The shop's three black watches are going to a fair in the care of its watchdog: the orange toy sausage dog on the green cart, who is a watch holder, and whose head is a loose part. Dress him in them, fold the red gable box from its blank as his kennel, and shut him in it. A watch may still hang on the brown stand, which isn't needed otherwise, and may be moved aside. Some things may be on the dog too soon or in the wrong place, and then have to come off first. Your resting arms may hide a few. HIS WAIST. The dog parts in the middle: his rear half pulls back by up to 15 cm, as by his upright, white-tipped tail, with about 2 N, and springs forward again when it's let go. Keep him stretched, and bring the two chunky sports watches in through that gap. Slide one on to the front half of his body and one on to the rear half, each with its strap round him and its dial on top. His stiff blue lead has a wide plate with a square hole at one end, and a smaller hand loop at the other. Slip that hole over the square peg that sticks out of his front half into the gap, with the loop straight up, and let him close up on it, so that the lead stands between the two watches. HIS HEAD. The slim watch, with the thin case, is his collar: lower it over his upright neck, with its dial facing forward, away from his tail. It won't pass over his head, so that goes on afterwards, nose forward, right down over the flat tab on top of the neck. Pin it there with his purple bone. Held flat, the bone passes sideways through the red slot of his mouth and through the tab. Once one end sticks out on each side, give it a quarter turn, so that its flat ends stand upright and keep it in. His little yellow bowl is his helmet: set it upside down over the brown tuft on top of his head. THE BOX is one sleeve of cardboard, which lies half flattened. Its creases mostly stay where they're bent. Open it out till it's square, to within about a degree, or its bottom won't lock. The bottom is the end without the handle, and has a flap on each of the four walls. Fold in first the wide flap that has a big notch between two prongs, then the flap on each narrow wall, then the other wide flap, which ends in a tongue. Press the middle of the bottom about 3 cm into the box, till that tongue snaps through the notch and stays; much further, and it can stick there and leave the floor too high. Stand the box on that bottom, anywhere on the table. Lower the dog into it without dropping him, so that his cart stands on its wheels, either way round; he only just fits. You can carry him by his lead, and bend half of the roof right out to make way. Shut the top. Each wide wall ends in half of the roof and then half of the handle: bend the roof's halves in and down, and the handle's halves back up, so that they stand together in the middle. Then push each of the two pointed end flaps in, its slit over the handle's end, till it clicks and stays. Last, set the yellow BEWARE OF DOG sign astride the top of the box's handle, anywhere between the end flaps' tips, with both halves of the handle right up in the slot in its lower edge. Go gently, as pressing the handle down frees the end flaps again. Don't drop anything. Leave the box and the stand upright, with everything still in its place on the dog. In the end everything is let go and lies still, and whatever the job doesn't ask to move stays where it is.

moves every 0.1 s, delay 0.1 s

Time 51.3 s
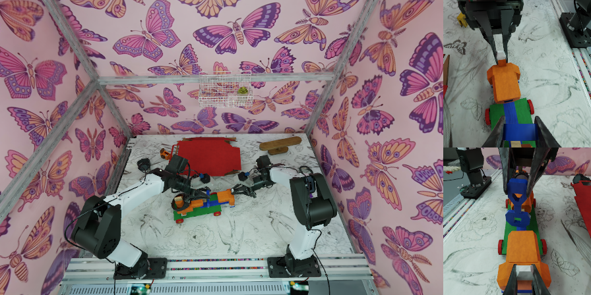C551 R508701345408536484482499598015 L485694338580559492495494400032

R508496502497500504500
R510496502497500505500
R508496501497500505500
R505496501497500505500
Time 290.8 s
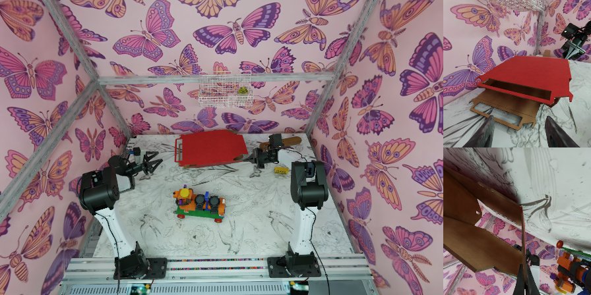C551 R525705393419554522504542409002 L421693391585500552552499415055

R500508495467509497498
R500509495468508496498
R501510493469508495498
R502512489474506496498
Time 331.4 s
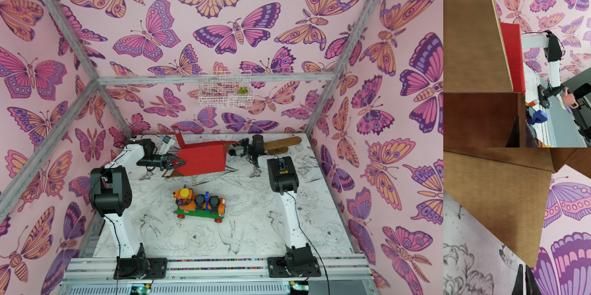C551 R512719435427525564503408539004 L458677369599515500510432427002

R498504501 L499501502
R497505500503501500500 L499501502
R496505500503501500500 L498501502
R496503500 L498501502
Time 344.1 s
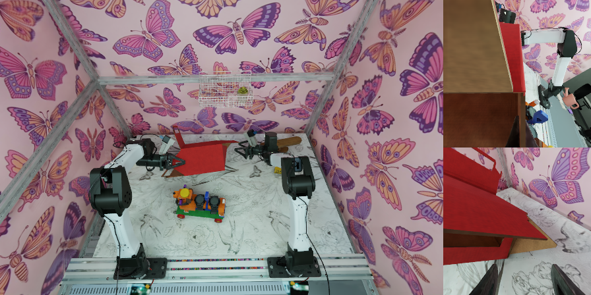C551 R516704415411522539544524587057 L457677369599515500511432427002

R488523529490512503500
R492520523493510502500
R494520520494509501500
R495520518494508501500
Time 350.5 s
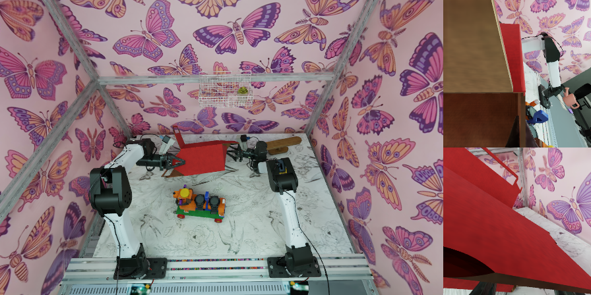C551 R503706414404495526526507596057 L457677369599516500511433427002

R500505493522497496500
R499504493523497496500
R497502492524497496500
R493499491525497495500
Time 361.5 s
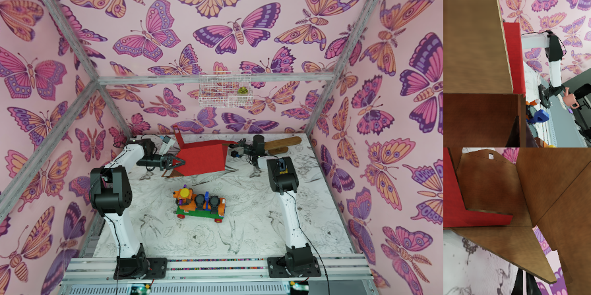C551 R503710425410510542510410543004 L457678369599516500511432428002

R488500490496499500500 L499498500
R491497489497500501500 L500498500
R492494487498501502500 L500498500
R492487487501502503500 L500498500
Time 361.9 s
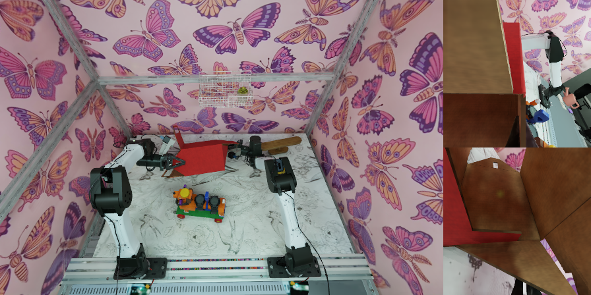C551 R499713421409511539509412547004 L457678369599516500511432428002

R490479489503502505500 L499498500
R489471492505502508500 L500498500
R487467494505501511500 L500498500
R485468494504499513500 L500498500
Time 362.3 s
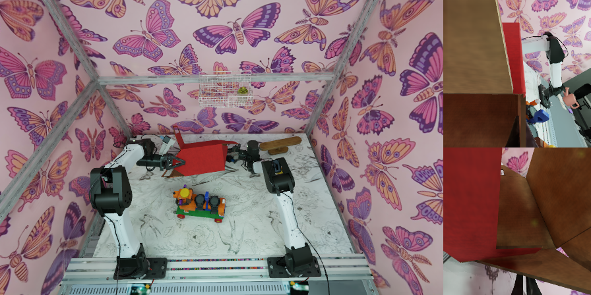C551 R496714418409507540514414548004 L457678369599516500511432428002

R483473493503497513500 L499498500
R480481490502495513500 L499498500
R483487492501495509500 L500498499
R487488492502496506500 L500498499
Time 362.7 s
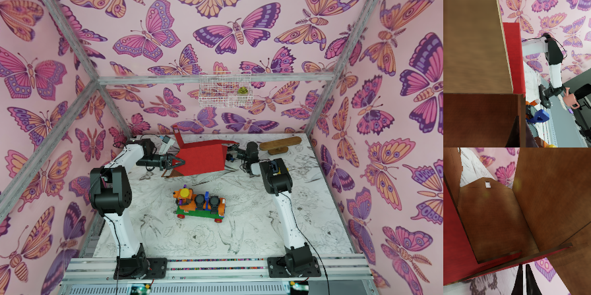C551 R493710418408497539524416548004 L457678370599516501512432428002

R490487493502497503500 L501498499
R491488494503497502500 L501498499
R499489493502497501500 L501498499
R507487491502498501500 L501498499
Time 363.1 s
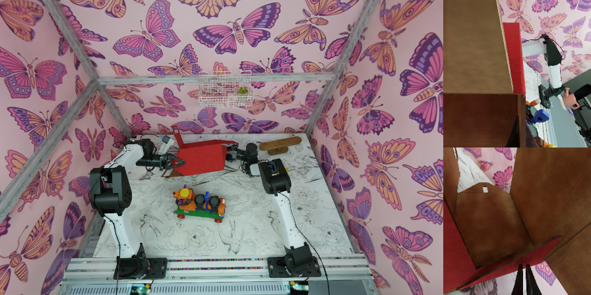C551 R493709418408495539525416549004 L457678370599516501512432428002

R518484489503498501500 L501498499
R527482488502498501500 L501498499
R526475491503499501500 L501498499
R527466496505500501500 L501498499
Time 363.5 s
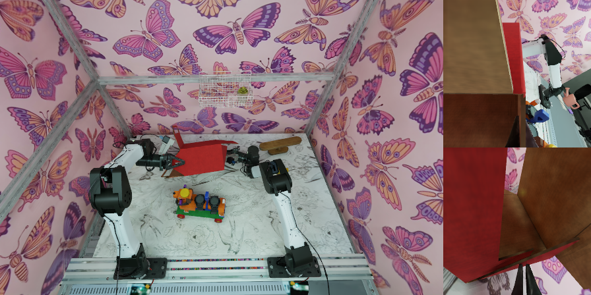C551 R497712413407496536523418552004 L457678370599516501512432428002

R524464498506501501500 L501498499
R520468497505500501500 L501498499
R518473497504501501500 L501498499
R516477497503501501500 L501498499
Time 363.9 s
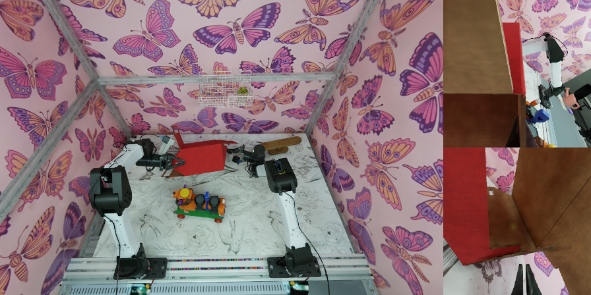C551 R502708413406495535523417550004 L457678370599516501512432428002

R512478498503501501500 L501498499
R512477499504501501500 L501498499
R513475499504501501500 L501498499
R515475499503502501500 L501498499
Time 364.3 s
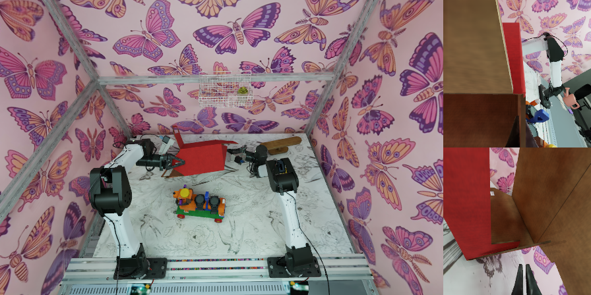C551 R504708412406495534523417550004 L457678370599516501512432428002

R515475499503502500500 L501498500
R512476500503502500500 L500498500
R509477500504502500500
R507480500503502500500
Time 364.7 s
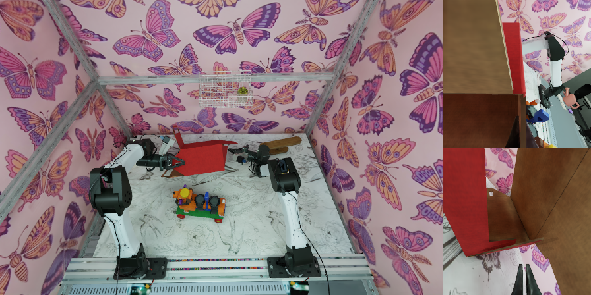C551 R507706412406494534523417550004 L457678369599516500511432428002

R507482500503502500500 L500498500
R506481501503502500500
R506481501503502501500 L500498500
R507481501503502501500 L500498500
R507481501503502500500 L500498500
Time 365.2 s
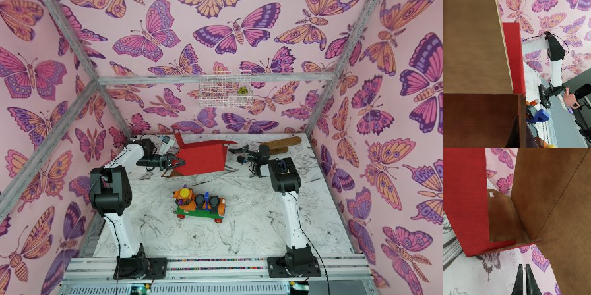C551 R507706411406494534523417550004 L457678369599516500511432427002

R506482501503502500500
R507482502503503500500
R507482502503503500500
R507482502503503500500
R507482501503502500500
R506482501503502500500
R506483502503502500500
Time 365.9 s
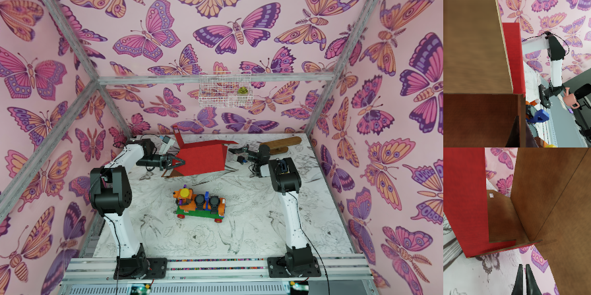C551 R507705411406494534523416549004 L457678369599516500511432427002

R505487502
R505489501
R505489501
R505489501
R505489501
R505489501
R505489501
R505489501
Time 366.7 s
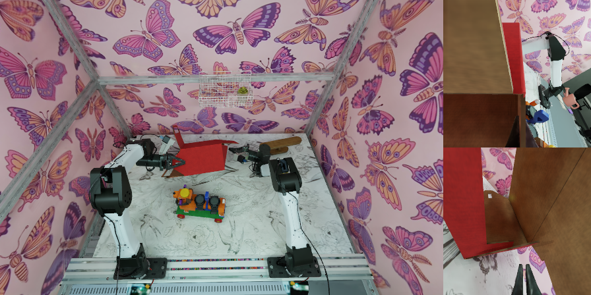C551 R507704411406494534523416549004 L457677370599516500511432427002

R505489501
R504490502
R502493502
R501498501
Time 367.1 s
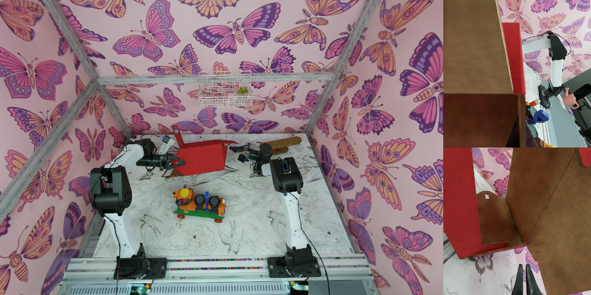C551 R508701411406493535524415547004 L457677370599516500511432427002

hold
R500502501
R506498498497499498500
R513495496494497496500
R524487492490494493500
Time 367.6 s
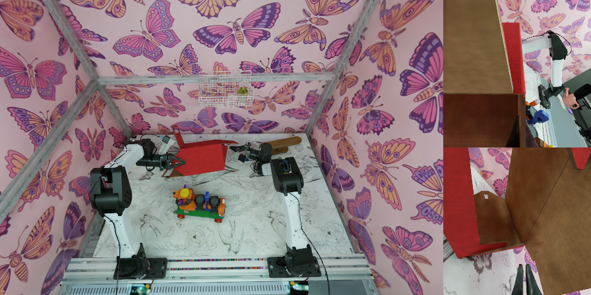C551 R509701411406495535523416549004 L457677370599516500511432427002

R532482489488491491500
R531477486485488489500
R526478483482486488500
R514475483481486489500
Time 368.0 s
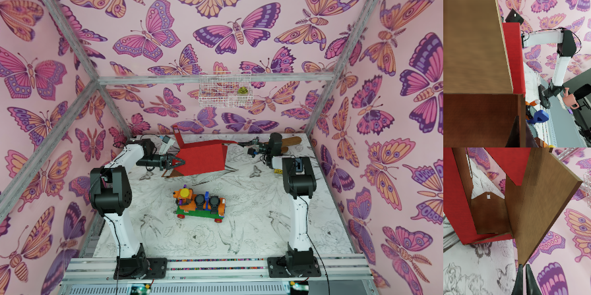C551 R521689410405506529512418555004 L457677370599516500511432428002

R506474481479486490500
R503474479477486491500
R502470477477487491500
R502476476478488493500
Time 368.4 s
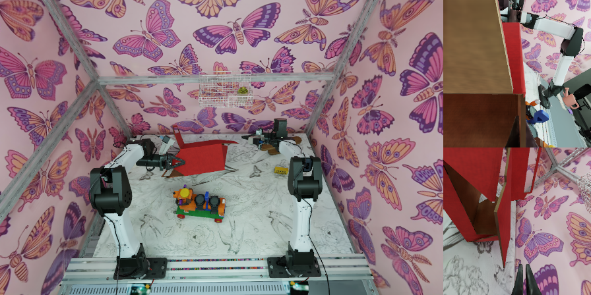C551 R523676411404517521499420560004 L457677370599516500511432428002

R502490476476489494500
R502509476475491496500
R502520477476494498500
R501525478479496499500
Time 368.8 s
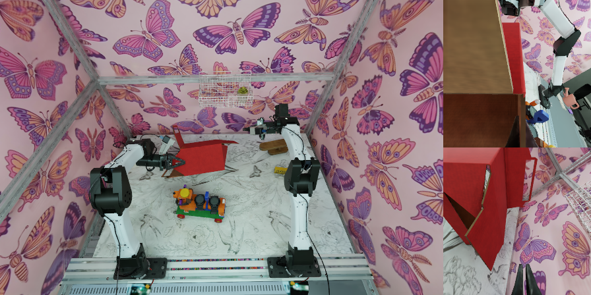C551 R524667409404524514490423564004 L457677370599516500511432428002

R500525482482497500500
R499521490487498501500
R499519495490499501500
R499519498491499501500
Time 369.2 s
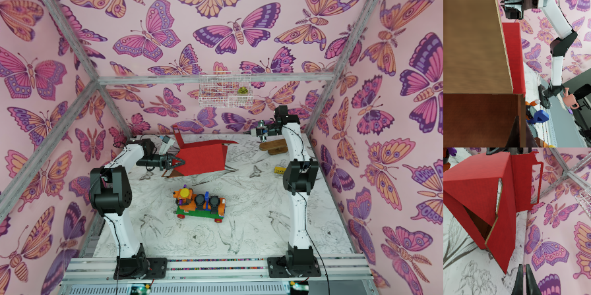C551 R524668405404525510489429570004 L457677370599516500511432428002

R499518499492499501500
R499515499493499501500
R499517500493499501500
R499519500493499502500
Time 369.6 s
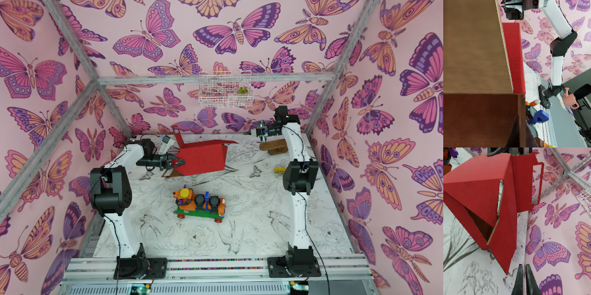C551 R524668404404526510488430570004 L457677370599516500511432428002

R499519501493499502500
R499519501493499502500
R499518501493499502500
R499518501493500502500
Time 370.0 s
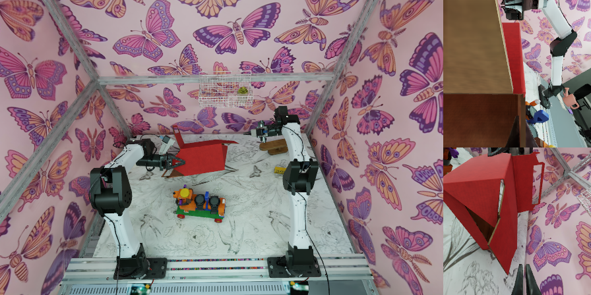C551 R524669404404526509488430570004 L457677370599516500511432428002

R499518501493500502500
R499517501493500502500
R499506500495499501500
R499503499496499502500
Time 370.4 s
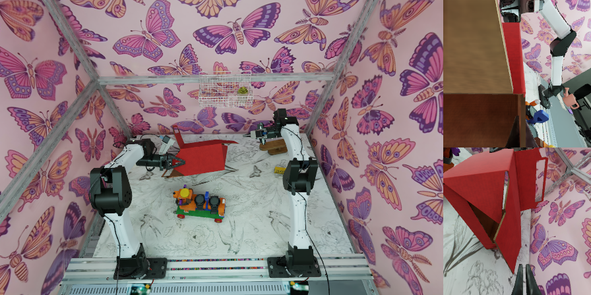C551 R524672405404526509488431571004 L457677370599516500511432427002

R499505499495499502500
R499516498491500502500
R499516498492500502500
R499514498492500502500
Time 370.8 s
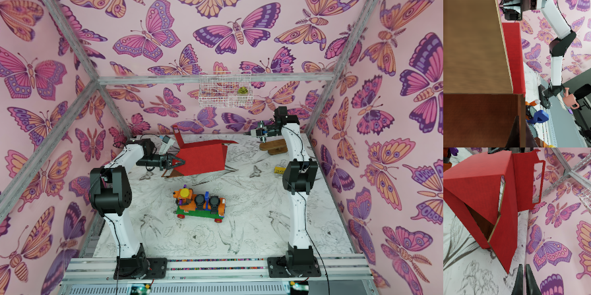C551 R524672405404526509488432572004 L457677370599516500511432427002

R499503499496499502500
R499497498497499502500
R499498498497499502500
R499510498493499502500
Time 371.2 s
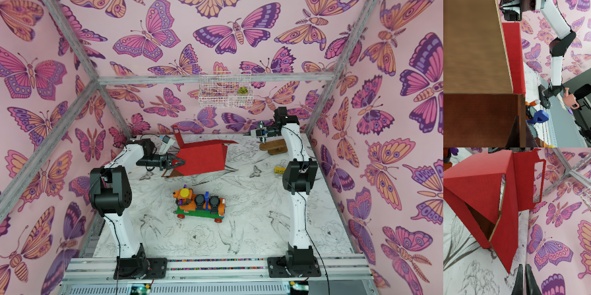C551 R524669405404526510488429570004 L457677370599516500511432427002

R499514498492500502500
R499514499493500502500
R499514499493500502500
R499504499496499502500
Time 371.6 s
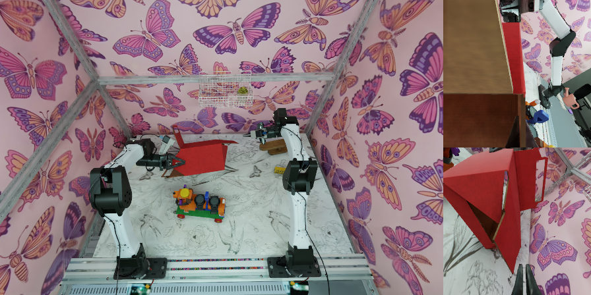C551 R524673405404526509488432573004 L457677370599516500511432427002

R499500499496499502500
R499500499496499502500
R499511499494500502500
R499520499491500502500
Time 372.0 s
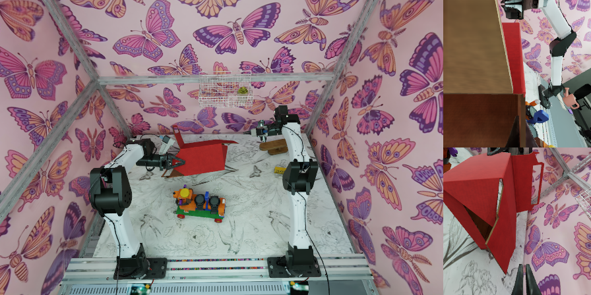C551 R524668405404526510488429569004 L457677370599516500511432427002

R499519499491500502500
R499504500496499502500
R499501499496499502500
R499502499496499502500
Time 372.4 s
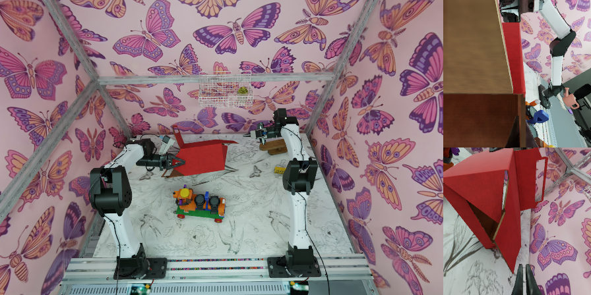C551 R524670405404526510488430570004 L457677370599516500511432427002

R499513499493500502500
R499517499492500502500
R499516499492499502500
R499504499495499502500
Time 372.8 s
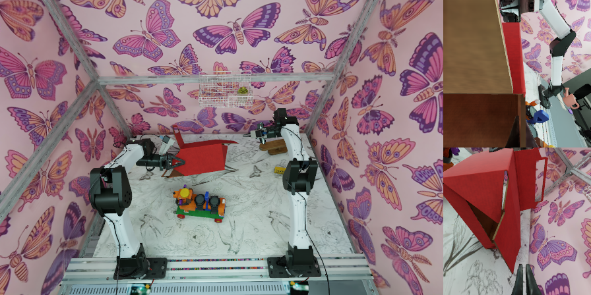C551 R524672405404526509488432572004 L457677370599516500511432427002

R499502499496499502500
R499513499493499502500
R499518499492499502500
R499518500492500502500
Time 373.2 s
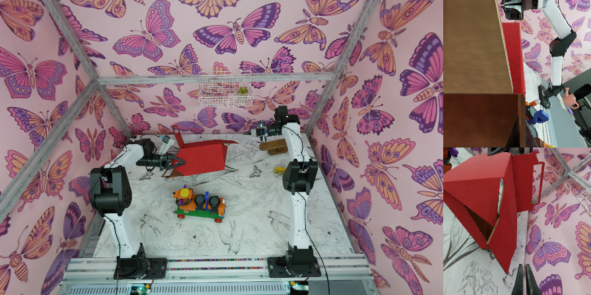C551 R524669405404526510488429570004 L457677370599516500511432427002

R499518500492500502500
R499516500493500502500
R499505499496500502500
R499502499496499502500
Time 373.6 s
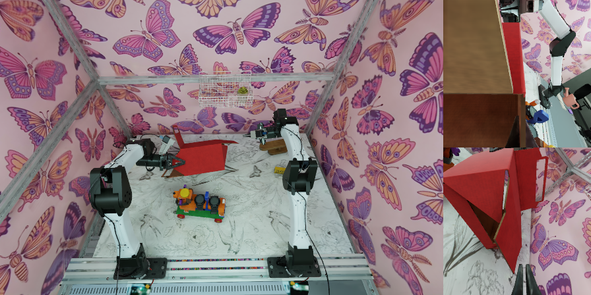C551 R524673405404526509488432572004 L457677370599516500511432427002

R499500498496499502500
R499500498496499502500
R499511498493500502500
R499515498492500502500
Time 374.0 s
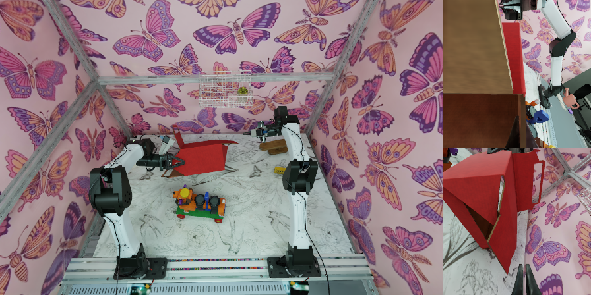C551 R524670405404526510488429570004 L457677370599516500511432427002

R499513498492500502500
R499502499496499502500
R499499498496499502500
R499501498496499502500
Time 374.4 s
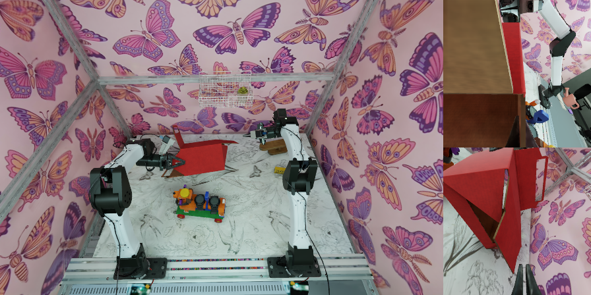C551 R524670405404526510488430570004 L457677370599516500511432427002

R499512498493499502500
R499516499492499502500
R499516499492500502500
R499516500493500502500
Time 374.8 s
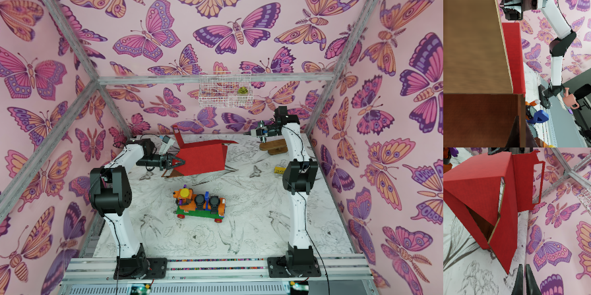C551 R524669405404526509488430570004 L457677370599516500511432427002

R499515500493500502500
R499504499496499502500
R499501499496499502500
R499502498496499502500
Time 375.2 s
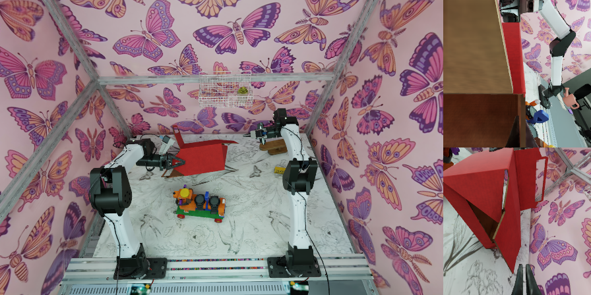C551 R524670405404526509488430570004 L457677370599516500511432427002

R499511499493499502500
R499517499492500502500
R499517499492500502500
R499516499492500502500
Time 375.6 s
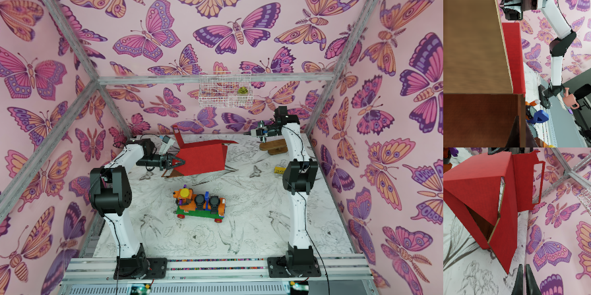C551 R524672405404526509488432572004 L457677370599516500511432427002

R499504499496499502500
R499501499496499502500
R499502499496499502500
R499510499494499502500
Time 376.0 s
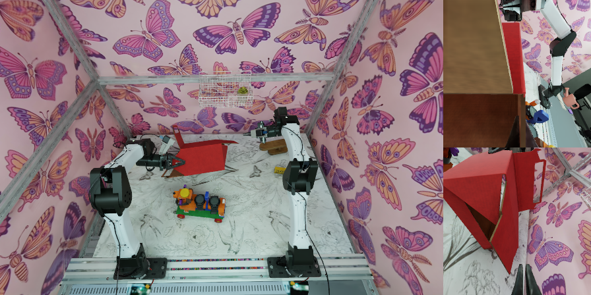C551 R524669405404526510488429569004 L457677370599516500511432427002

R499517499492500502500
R499517500492500502500
R499516500492500502500
R499504500495499502500
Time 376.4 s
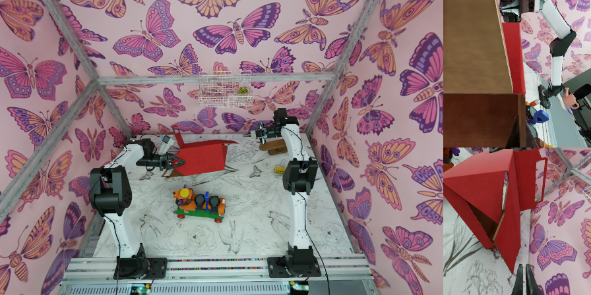C551 R524672405404526509488432572004 L457677370599516500511432427002

R499504499495499502500
R499506499495499502500
R499516498492500502500
R499518499492500502500
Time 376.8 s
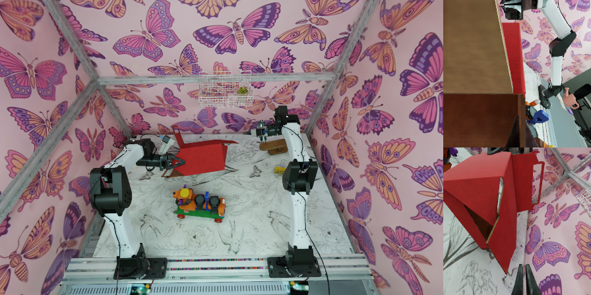C551 R524670405404526510488430570004 L457677370599516500511432427002

R499514499493500502500
R499501499497499502500
R499498498497499502500
R499499498496499502500
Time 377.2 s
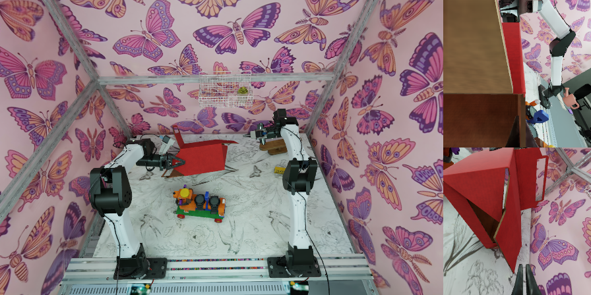C551 R524671405404526509488430571004 L457677370599516500511432427002

R499508498494499502500
R499513498493499502500
R499515499493500502500
R499515500493500502500
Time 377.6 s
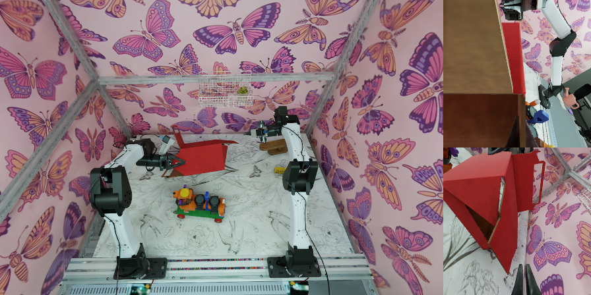C551 R524670405404526509488430570004 L457677370599516500511432427002

R499513499493500502500
R499502499496500502500
R499501499496499502500
R499502498495499502500
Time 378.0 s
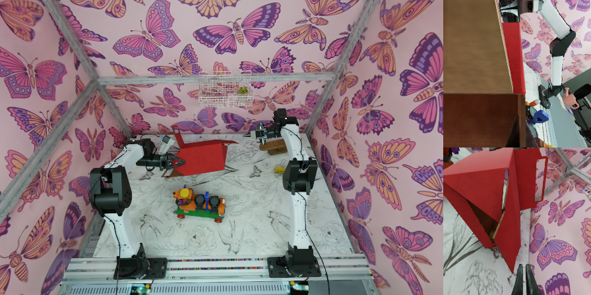C551 R524672405404526509488431572004 L457677370599516500511432427002

R499502498495499502500
R499512498493499502500
R499517499492499502500
R499517499492500502500
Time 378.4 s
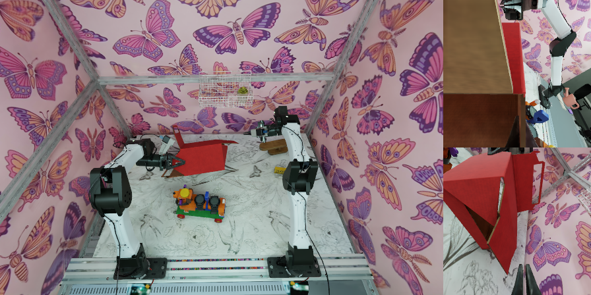C551 R524669405404526510488429570004 L457677370599516500511432427002

R499517500492500502500
R499515499493500502500
R499504500496500502500
R499502499496499502500
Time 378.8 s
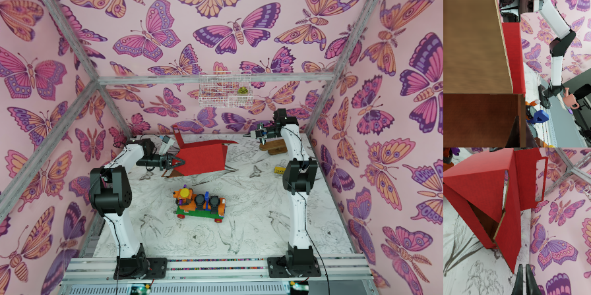C551 R524673405404526509488432572004 L457677370599516500511432427002

R491501496495499502500
R483503494495499502500
R473511491492499502500
R465505491495499502500
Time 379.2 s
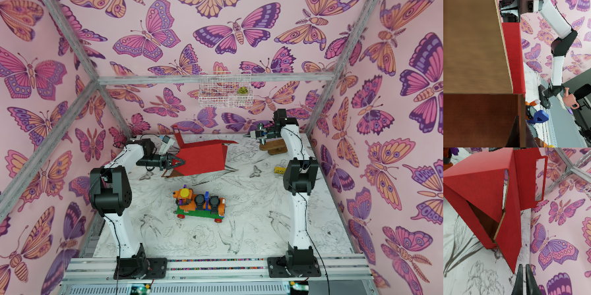C551 R522675404404526508489435575004 L457677370599516500511432427002

R468502489
R476505487
R487512487
R492517487
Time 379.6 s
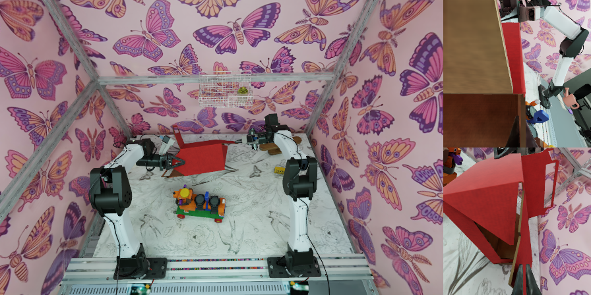C551 R513678398403525506488436576004 L457677370599516500511432427002

R489518487
R485518486
R479515486
R474514485
